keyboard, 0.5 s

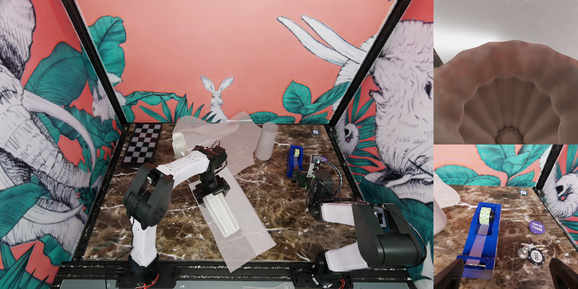R 395 773 508, 22 35 91, 97 -13 -19, 97. L -7 819 392, 17 97 -17, 89 -7 45, 88. Camera 879, 0 77 64, 100 -1 0

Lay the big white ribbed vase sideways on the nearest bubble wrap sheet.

L> f2 x41
